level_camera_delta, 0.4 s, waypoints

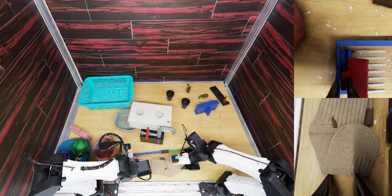R 180 867 243, -44 90 -5, -10 0 99, 37. L -95 840 225, -3 91 41, 99 -1 10, 17. Camera 882, -1 78 63, 100 1 0

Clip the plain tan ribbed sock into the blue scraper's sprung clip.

R467499507500503502501 L498501499500501501483
